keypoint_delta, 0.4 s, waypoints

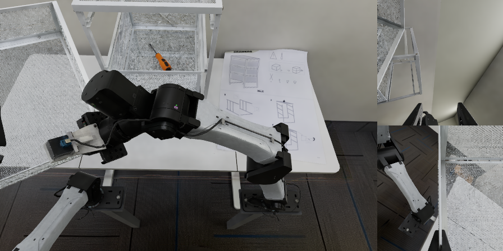R -225 445 190, -82 54 -16, -42 -39 82, 3. L -310 277 200, 27 -34 90, -10 -94 -32, 44. Camera 828, 1 87 50, 100 -2 0

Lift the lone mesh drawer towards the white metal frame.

R565459428519484439518497432 L500499500499494497500503501
